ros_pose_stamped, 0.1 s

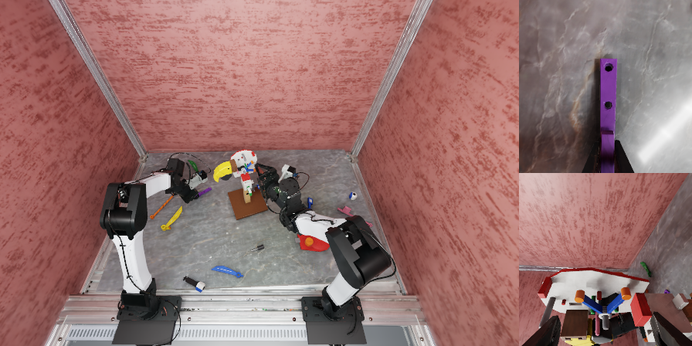R 413 -57 238, 82 57 -5, 2 -11 -99, 74. L 453 238 19, 28 -28 -92, -74 -68 -2, 9. Camera -124 -60 889, 64 0 -77, 0 -100 0
right_pose: {position: {x: 0.4134, y: -0.0575, z: 0.2375}, orientation: {x: -0.658, y: 0.302, z: -0.350, w: 0.594}}
right_gripper: {position: 0.0743}
left_pose: {position: {x: 0.4528, y: 0.2376, z: 0.0191}, orientation: {x: 0.896, y: -0.396, z: 0.190, w: 0.071}}
left_gripper: {position: 0.0094}

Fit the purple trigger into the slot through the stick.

right_pose: {position: {x: 0.4134, y: -0.0575, z: 0.2376}, orientation: {x: -0.658, y: 0.301, z: -0.350, w: 0.595}}
right_gripper: {position: 0.0704}
left_pose: {position: {x: 0.4517, y: 0.2372, z: 0.0228}, orientation: {x: 0.895, y: -0.397, z: 0.191, w: 0.069}}
left_gripper: {position: 0.0000}
